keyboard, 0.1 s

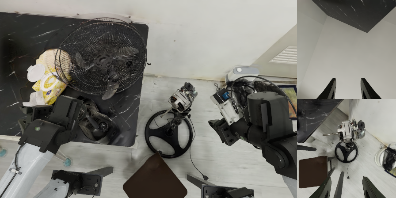R 217 557 109, -28 86 42, 82 -1 57, 50. L -398 559 123, -91 24 34, -22 42 -88, 41. Camera 820, 0 95 30, 100 0 0

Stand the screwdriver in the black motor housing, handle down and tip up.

L> f3 k1
